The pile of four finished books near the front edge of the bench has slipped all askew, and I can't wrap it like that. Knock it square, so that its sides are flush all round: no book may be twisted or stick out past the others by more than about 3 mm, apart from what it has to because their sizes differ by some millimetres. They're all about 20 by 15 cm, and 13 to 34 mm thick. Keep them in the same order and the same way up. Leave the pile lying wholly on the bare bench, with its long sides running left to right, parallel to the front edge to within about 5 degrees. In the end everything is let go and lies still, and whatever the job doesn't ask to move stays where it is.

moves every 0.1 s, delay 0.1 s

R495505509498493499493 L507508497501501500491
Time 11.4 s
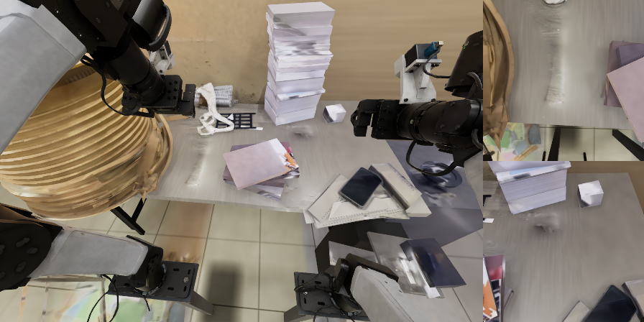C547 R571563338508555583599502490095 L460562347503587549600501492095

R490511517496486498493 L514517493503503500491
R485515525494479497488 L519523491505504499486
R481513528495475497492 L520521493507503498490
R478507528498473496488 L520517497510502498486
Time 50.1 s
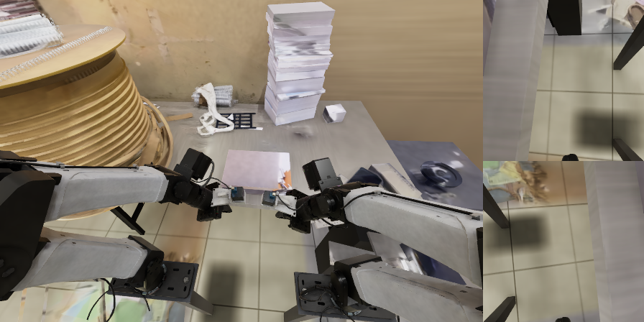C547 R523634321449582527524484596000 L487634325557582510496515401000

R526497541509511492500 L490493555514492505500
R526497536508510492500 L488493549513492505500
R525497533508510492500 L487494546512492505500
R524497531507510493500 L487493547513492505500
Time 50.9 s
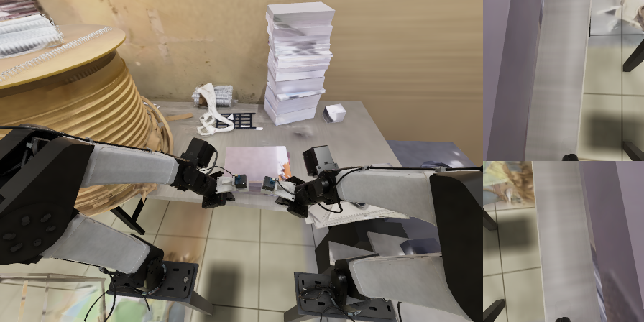C547 R524634329450582528525483595000 L489634333557581511496516401000

R524496528508509492500 L485493544513491505500
R524496525508510492500 L485493542513491506500
R524497523508510492500 L485494540513492506500
R524497522507510492500 L485494539513492506500
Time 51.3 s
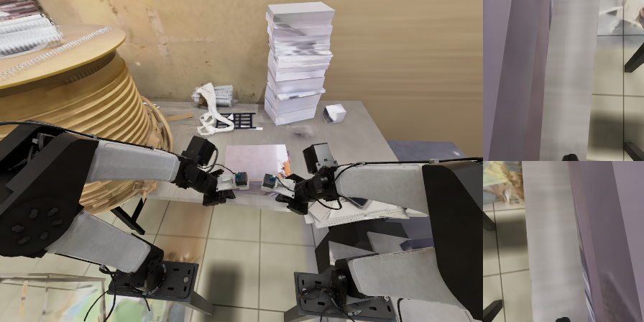C547 R524634331450582528525482595000 L490633334557581511496516401000

R524497522507510492500 L485494539513491506500
R524497521507510492500 L484494539512491506500
R522498519507509492500 L485495536512492506500
R519499515505507493500 L487497530510493506500
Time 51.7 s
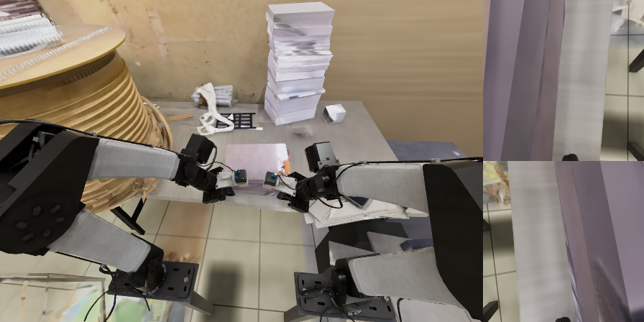C547 R526633334452581533528479594000 L489632338557581515498519402000

R514500510503505494500 L489498523509494505500
R510500506502504495500 L492499516507496505500
R508499506502503496500 L494499513506497504500
R506499505502502497500 L495499512505497503500
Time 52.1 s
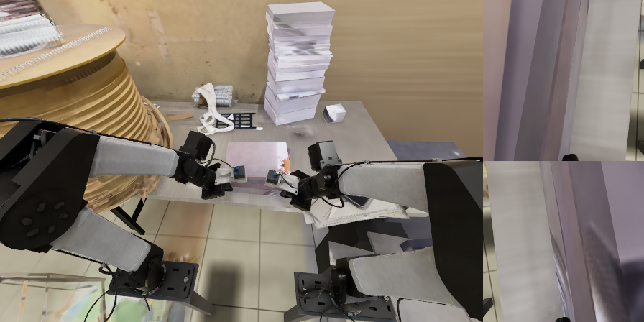C547 R529634335455582535530477593000 L487632341555582519500523403000

R504498504502502498500 L496498510504498502500
R502498503 L498498507503498501500
R500498502 L499498505
L500498503
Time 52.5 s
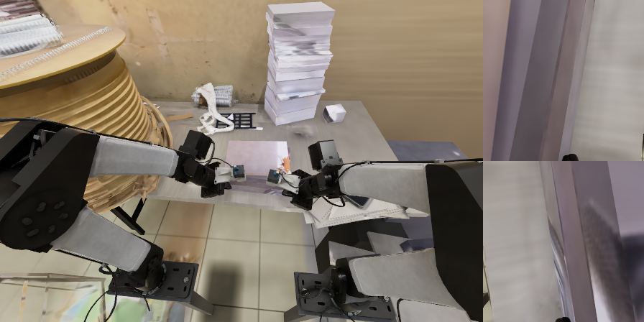C547 R530633336458583537531475592000 L486632343552582522501526403000

L501498502
L501499501
L501498501
L501499501
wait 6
R497500485 L499498485
